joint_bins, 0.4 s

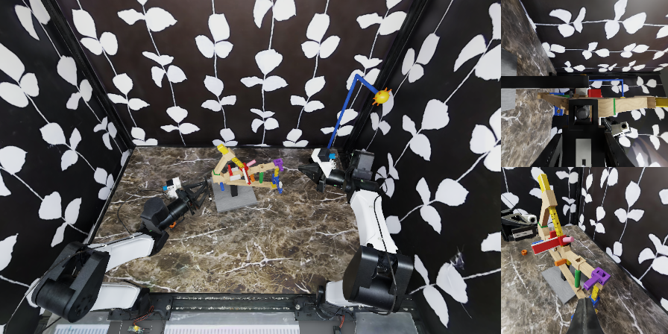R joints -14 82 68 -24 -71 -44, 367 -230 297, 48 86 -19, 88 -46 12, 0. L joints -19 78 23 57 25 -91, 340 111 213, 72 -70 2, -2 2 100, 39. Camera -118 -48 892, 64 -1 -77, 0 -100 1

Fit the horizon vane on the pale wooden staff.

128 128 128 128 128 128 0 123 132 131 129 123 128 0
